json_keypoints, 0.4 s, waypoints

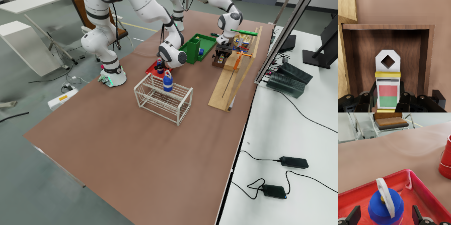R 254 -271 64, -71 35 -61, 44 90 0, 88. L 652 120 28, -1 9 -100, -100 -7 1, 37. Camera 814 -1087 757, -30 51 -80, 87 50 -1
{"right": {"points": [339.2, -313.0, 136.6, 229.8, -319.3, 63.8, 277.7, -222.7, 63.3]}, "left": {"points": [653.0, 109.0, 147.7, 623.3, 118.4, 28.4, 679.8, 122.1, 28.1]}}

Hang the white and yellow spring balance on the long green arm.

{"right": {"points": [339.5, -312.9, 136.5, 229.8, -319.5, 63.9, 278.0, -222.4, 63.4]}, "left": {"points": [645.2, 100.2, 187.8, 638.2, 105.8, 67.7, 658.1, 108.0, 68.3]}}
